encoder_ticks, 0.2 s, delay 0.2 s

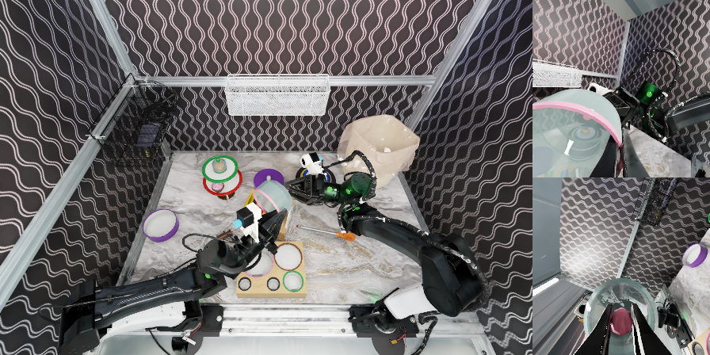R joints 30 85 51 56 -59 91, 266 7 345, 1 98 19, 30 18 -94, 21. L joints -66 51 29 39 -19 -6, 181 24 351, 66 -70 27, -75 -63 19, 4. Camera -130 56 870, 63 1 -77, 1 -100 -1
2388,3020,2629,2681,1381,3082,21,1296,2632,2381,2495,1832,1975,4

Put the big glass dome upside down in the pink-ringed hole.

2388,3022,2631,2683,1377,3090,45,1292,2634,2380,2489,1825,1987,0
